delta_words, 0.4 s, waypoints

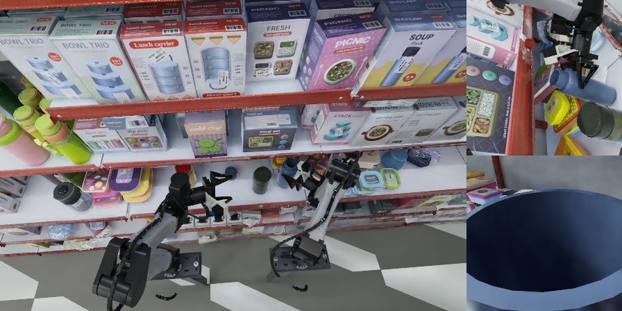R 238 1033 516, -73 13 67, 68 3 73, 75. L -30 828 344, 93 21 31, -3 87 -48, 93. Camera 1181, -2 87 50, 100 2 0

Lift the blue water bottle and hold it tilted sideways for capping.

R right 10 up 10 near 27 cw 1 tipright 1 close 22 L right 5 down 24 away 8 tipnear 21 ccw 3 tipright 6
